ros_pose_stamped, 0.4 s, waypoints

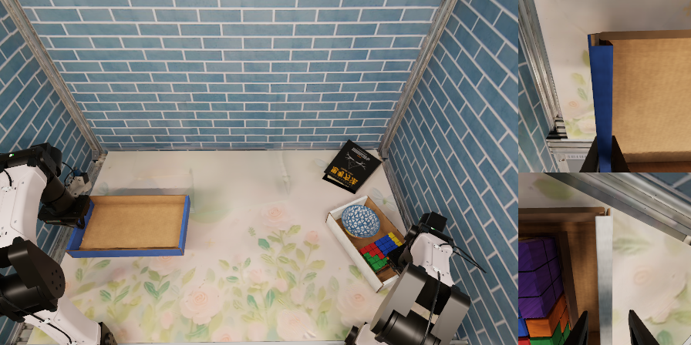R 198 -471 57, 6 -15 -99, -90 -43 1, 36. L 291 406 188, -1 1 -100, 2 -100 -1, 9. Camera -119 -62 895, 64 -1 -77, -1 -100 0
right_pose: {position: {x: 0.1982, y: -0.4712, z: 0.0570}, orientation: {x: 0.842, y: -0.534, z: 0.065, w: 0.048}}
right_gripper: {position: 0.0356}
left_pose: {position: {x: 0.2908, y: 0.4059, z: 0.1885}, orientation: {x: -1.000, y: -0.011, z: 0.006, w: 0.003}}
left_gripper: {position: 0.0085}

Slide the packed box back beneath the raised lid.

right_pose: {position: {x: 0.2016, y: -0.4752, z: 0.0625}, orientation: {x: 0.838, y: -0.537, z: 0.079, w: 0.051}}
right_gripper: {position: 0.0360}
left_pose: {position: {x: 0.2909, y: 0.4058, z: 0.1888}, orientation: {x: -1.000, y: -0.013, z: 0.003, w: 0.005}}
left_gripper: {position: 0.0000}
